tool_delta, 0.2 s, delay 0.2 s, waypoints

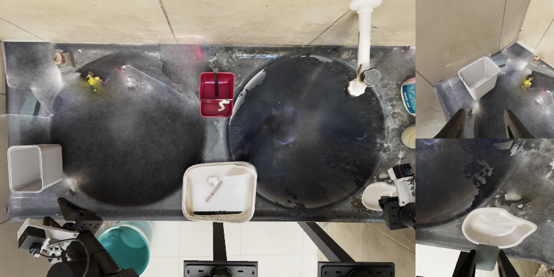R 450 794 -207, -3 100 4, 99 3 16, 25. L -324 631 -188, -72 46 52, 59 2 81, 46. Camera 873, -1 100 -6, 100 1 0

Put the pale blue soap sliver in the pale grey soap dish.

R499511507498500499495 L500500500500500500499
